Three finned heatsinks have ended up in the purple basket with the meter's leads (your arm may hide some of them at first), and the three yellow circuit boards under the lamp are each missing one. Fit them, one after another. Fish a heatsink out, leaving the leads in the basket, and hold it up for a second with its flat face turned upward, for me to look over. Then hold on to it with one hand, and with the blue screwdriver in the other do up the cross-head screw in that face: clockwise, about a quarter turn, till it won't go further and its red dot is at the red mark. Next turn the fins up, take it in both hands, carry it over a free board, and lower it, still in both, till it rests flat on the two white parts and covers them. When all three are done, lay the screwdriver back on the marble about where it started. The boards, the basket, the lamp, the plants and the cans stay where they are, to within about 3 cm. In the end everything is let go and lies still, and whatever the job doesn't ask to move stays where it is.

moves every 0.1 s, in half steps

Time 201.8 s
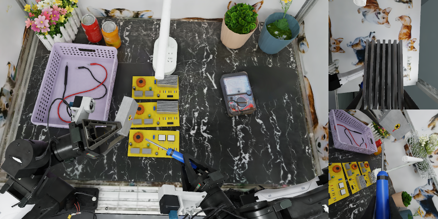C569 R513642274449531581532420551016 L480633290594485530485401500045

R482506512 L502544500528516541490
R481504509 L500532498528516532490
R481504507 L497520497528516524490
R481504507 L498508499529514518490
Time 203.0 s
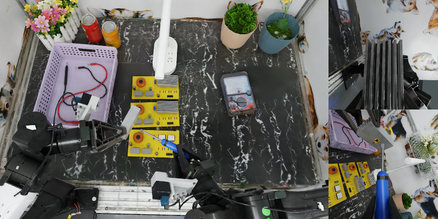C569 R510645280450531581531420550016 L480647291598509518511401494045

R487498499497496505490 L501470504519500495490
R489496496497496505490 L501474504516500496490
R491498498 L500484502512500497490
R493500498 L500492502
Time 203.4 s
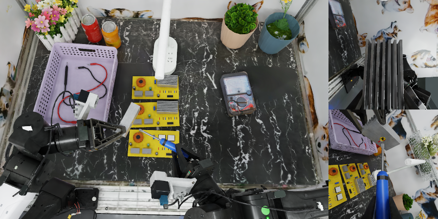C569 R509645280449531580532420551016 L480643291598506519509401486045

R493500498
R495500497
hold
hold
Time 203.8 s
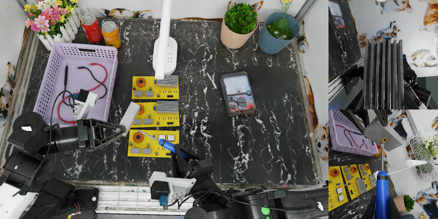C569 R509645280448531580532421552016 L480643291598506519509402485045

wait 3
R497500505
R492500508
R488500511500498500490
R484500512
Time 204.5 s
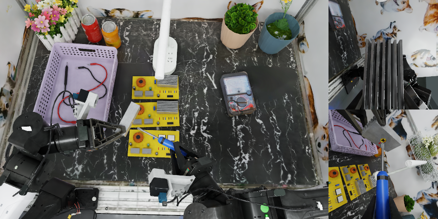C569 R508644282448531580533421552016 L480643291598506519509402485045

R483500508
R485498506
R486500501
R489502498
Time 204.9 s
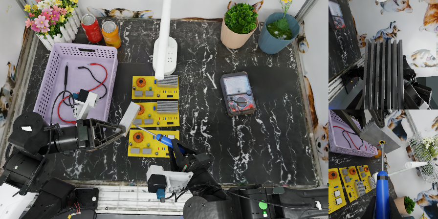C569 R507644283448531579533421552016 L480643291598506519509402485045

R491502498
R493504498
R493504498
R496502499
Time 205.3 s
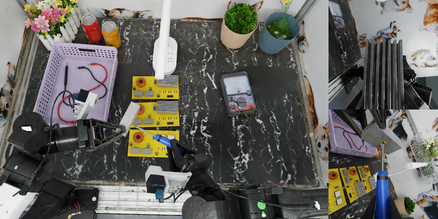C569 R506644283447531579532421552016 L480643291598506519509402485045

hold
hold
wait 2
R499500502500500502490
R496498507
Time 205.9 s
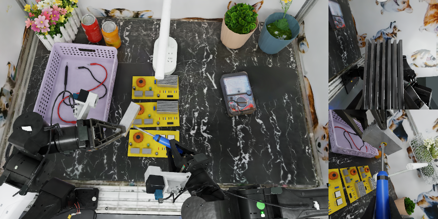C569 R506644283447531579532421552016 L480643291598506519509401485045

R496500509
R496502511500498502490
R496504509
R498504507
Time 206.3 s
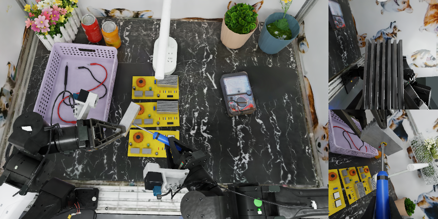C569 R505645285447531579532421552016 L480643291598506519509401485045

R499496502
R500494500
R502496501
R502496501
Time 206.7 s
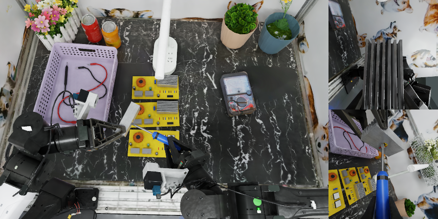C569 R505645285447531579531421552016 L480643291598506519509401485045

R502496501
R502496500
hold
hold
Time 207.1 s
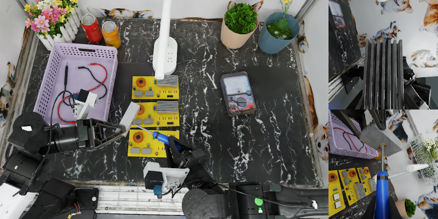C569 R505645285446531579532421553016 L480643291598506519509401486045

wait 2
R502500501
R503500503
R501502506
R501504506
R499506506
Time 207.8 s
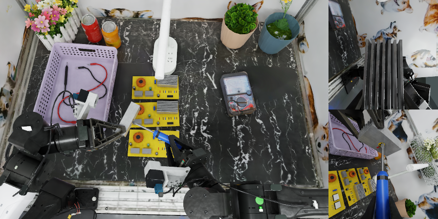C569 R505645286446530579533422553016 L480643291598506519509401486045

R499506504
R501504504
R501504504
R501502504
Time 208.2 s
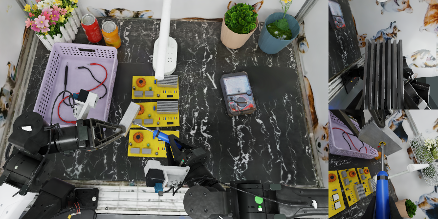C569 R505646286446530578533422553016 L480643291598506519509401486045

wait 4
R500502500
R498504500
R498504499
R498504499
R496502499
R494502501
R492502502
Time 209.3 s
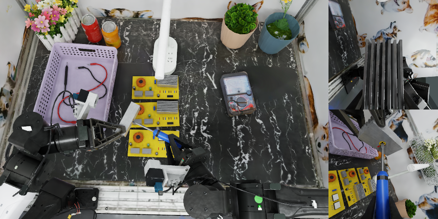C569 R505646286446530578532421553016 L480643291598506519509401486045

R492502502
R492502502
R494500501
R496500501
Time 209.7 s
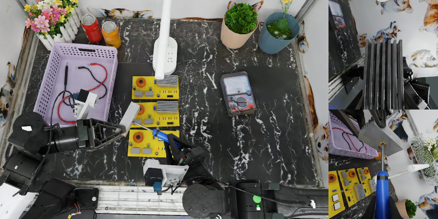C569 R505646287446530578532421553016 L480643291598506519509401486045

hold
hold
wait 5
R496498501
R494498501
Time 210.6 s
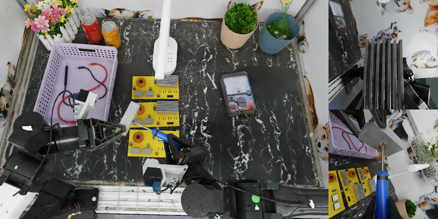C569 R504646287446531579532421552016 L480644292598507520509401486045

R494498501495498503490
R494498499489498505490 L501498496
R494498499480496509490 L501498496
R493498498470494513490 L501498496
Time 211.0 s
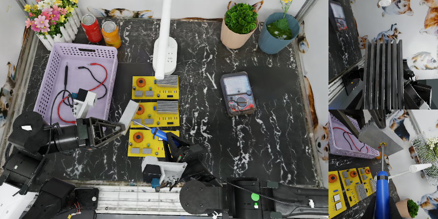C569 R504646288446533577533424556016 L479644292597507521510401486045

R493500496461494519490 L501498494
R494500493456494521490 L502498493
R494502493452494524490 L502498491
R494502491450494524490 L502498491
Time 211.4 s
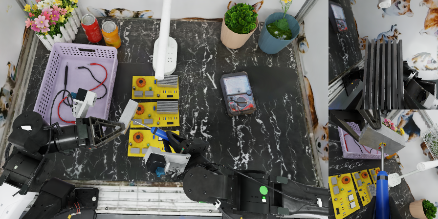C569 R504646288441543569537439570016 L479644293597507522510401486045

R494504491450494524490 L502498491
R494504491450494524490 L502498491
R493504489450494524490 L502498491
R493504489450494524490 L502498491
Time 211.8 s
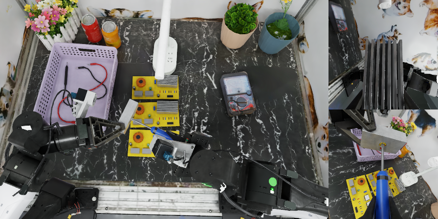C569 R504646288435551556540460582016 L479644293597507522510401486045

R493502489450494524490 L502498491
R493502489450494522490 L502498491
R493502489450496522490 L502498491
R493502489450496522490 L502498491
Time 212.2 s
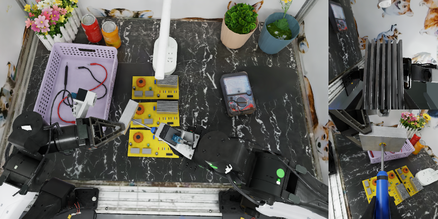C569 R504646288428555542540484590016 L479644293597507522510401486045

R494500491454496521490 L501500494
R494498493458498520490 L501500496
R495498495471500515490
R495496495482502510490
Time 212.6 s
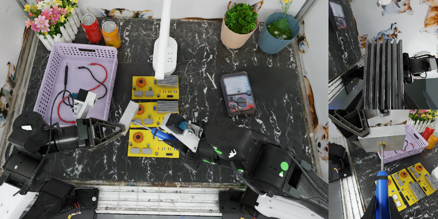C569 R504646287423556531539503592016 L479644292598506520509401486045

R495494497491502506490
R496494501495502505490
R496494501495502505490
R497496503497502505490
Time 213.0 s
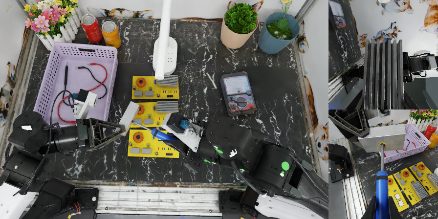C569 R504646286422556530539506592016 L479644292598506519509401486045

R497496503
R497496503
R497496503
R497496503
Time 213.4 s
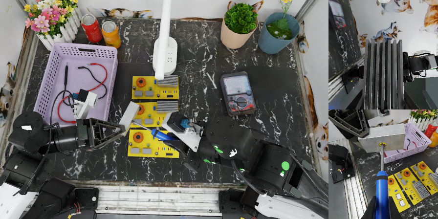C569 R504646286422556529539507592016 L479644292598506519509401486045

R497496503
R497496503
R497496503
R497496503493500506490
R497496503484498510490
R497496503473496515490
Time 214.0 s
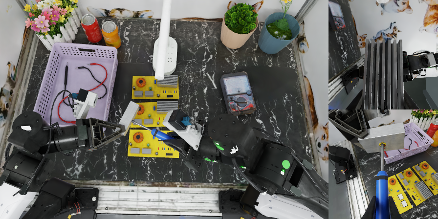C569 R504645286420555526538513591016 L479643292598506519509401485045

R497498503465496517490
R496498501459496518490 L500504502
R496498499457496518490
R496500499457496518490
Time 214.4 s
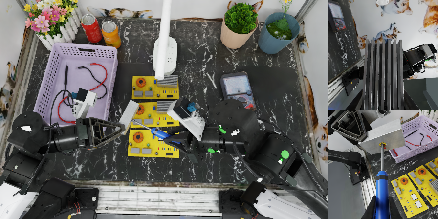C569 R504645287415551513534534588016 L479643292598506520509402485045

R496500499457496518490
R496502499457496518490
R496502499455496519490
R496502499457496518490
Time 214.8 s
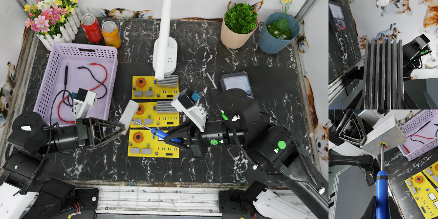C569 R504645287410544501528555578016 L479643292598506521509402485045

R496502499459496518490
R496502499462496515490
R496502499466496514490
R496502499470496511490
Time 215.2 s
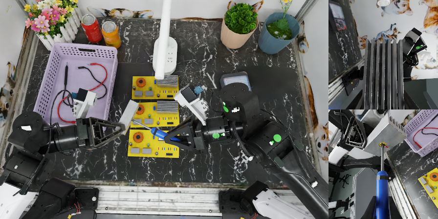C569 R504645287407536491521571567016 L479643292598506521509401486045

R496502499472496511490
R496502501481498507490
R496504501491498504490
R496504501 L501500496
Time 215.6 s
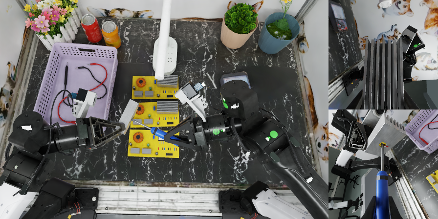C569 R503645287406532487518578560016 L479644293597507522510401486045

R494508501 L501498494
R496508501 L501498494
R496508501 L501498494
R497506503 L501498494
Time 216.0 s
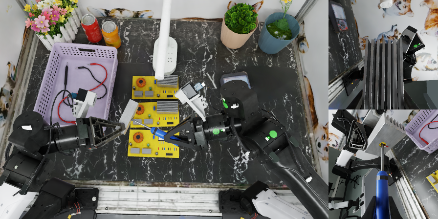C569 R503646287406531487518579559016 L479644293597507522510401487045

R496506501 L501496494
R496506501 L501496494
R496506501 L501496494
R497506503 L501496494
R497506503 L501496494
R496506501 L501496494
R515510494 L501496494
R536514485 L501496494
R554526485499504494490 L501496494
R569536486499512488490
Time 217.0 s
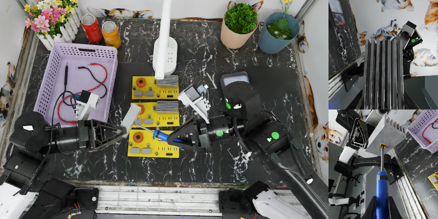C569 R505646286406529484514578561017 L480644290598507517509401487045

R563558507498528476490 L495498512502494500490
R555582524497540464490 L491498523502486500490
R533594527497538460490 L495508530510486506490
R523598529494538458490 L501522537517488512490
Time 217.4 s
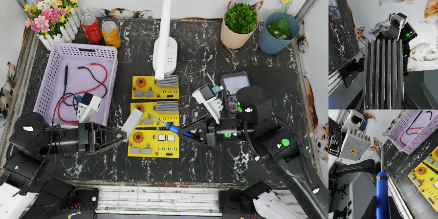C569 R513654293408540505535572560017 L481643288599506511508402483045

R522592532495540460490 L509538539527496520490
R523584536499544463490 L516552541531502526490
R526578539502546465490 L520556540538506530490
R528576539502546465490 L521552534544510531490
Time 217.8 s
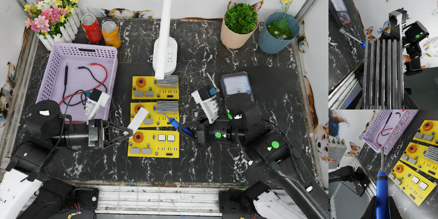C569 R514665299419554524557564551017 L483652292598516508517406471045

R532574540504546464490 L517550529551514531490
R534578539503546462490 L516554531551514531490
R538584538503548462490 L512558532551514533490
R540588538503548460490 L510560533551516533490
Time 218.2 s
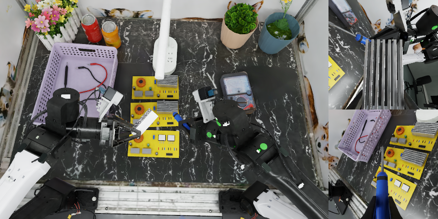C569 R517675306434563541575553539017 L487660295596527500524417450045

R542586537505548460490 L506560534549516533490
R542582539507548461490 L504562534550516535490
R546580536509548461490 L502564533548518536490
R547578534509550461490 L498564533548520536490
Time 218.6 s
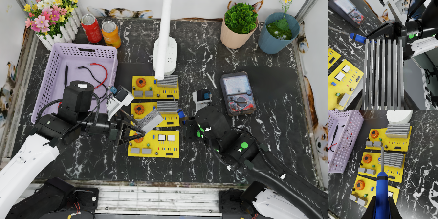C569 R519685311453570554588540524016 L488667298592538497527431433045

R551574531512550462490 L494564534546520538490
R553572531512550462490 L489564533546522538490
R560570527512550462490 L488564534544522539490
R562566526512550462490 L484564535544524539490
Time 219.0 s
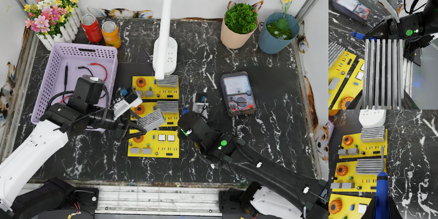C569 R523697318480572566597525502016 L489676303585553496525454415045

R565566522513550460490 L480564536542524539490
R568566519513548460490 L478562536541526542490
R567570515513544460490 L475558535538524540490
R566564509514538464490 L474552531534522537490
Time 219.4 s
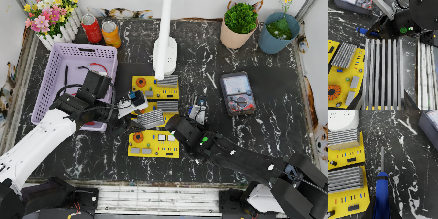C569 R528709323505570572598512481016 L487684308576565497518475405045

R561556504512532466490 L475546526526518533490
R550532496508522473490 L479534517517512527490
R539524493507514478490 L479532517514510525490
R534522488503508479490 L479530517514510525490
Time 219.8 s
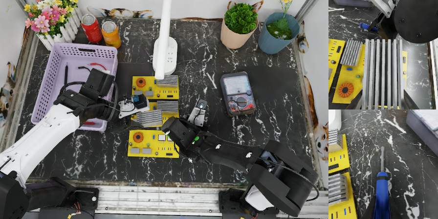C569 R531715325516565574595509471016 L486687311571571499511488401045

R535532483501506477490 L479532517512510526490
R537534481496504476490 L479532517510508524490
R534528479496502476490 L479528513508506523490
R531522482497502478490 L479528513508506523490
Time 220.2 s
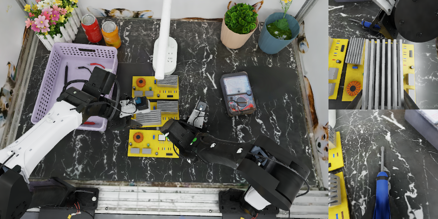C569 R532719325518564574595509469016 L485690313566575501505496400045

R530520480497500478490 L479526513508506523490
R532520480494500477490 L479526515508506523490
R534520478494500477490 L479526513506506523490
R532516478494500477490 L481522509503502520490
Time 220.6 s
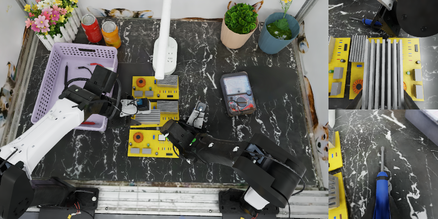C569 R532720326518563575595510469016 L484691316563578502501503400045

R534514478492500477490 L482520504500500516490
R533514476492498475490 L484518500497498515490
R533514474490498476490 L485516499495496514490
R533514474490498476514 L485516499495496514490
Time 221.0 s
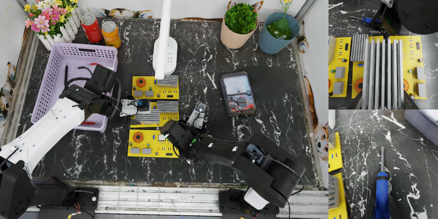C569 R532720326519562576595510469017 L484692316562579503499504400045

R531514476490498476506 L485516499493496512490
R530514478491500478500 L487514499495496512490
R525510484492500483500 L491508498496496507490
R520508487493500487500 L494504499
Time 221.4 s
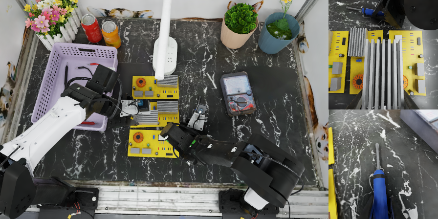C569 R534721324523562575595503469022 L482694316558582502500502400045

R514506490494500491500
R509504494495498495500
R505504495
R501504496
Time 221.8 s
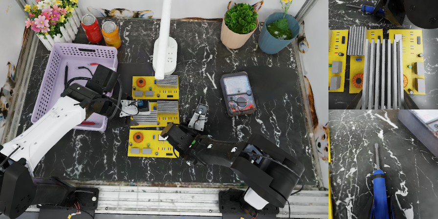C569 R535721323524562574595500469022 L482694316557582502501502400045

R501504496
R501504496
R501504496
R501504496
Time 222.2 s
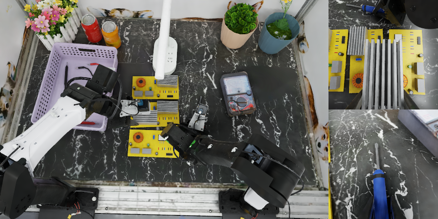C569 R535721323524562574595500469022 L482694316557582502501502400045

R501504498
R500504498
R498504499
R497504497
R498504499
R498504499
R498504499
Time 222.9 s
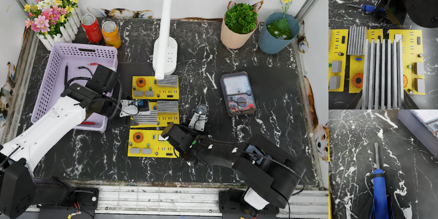C569 R536721323524563574595500469022 L482694316557582502501502400045

R498504499498500500520
R498502499500500500520
R496502501500500502511
R494502501
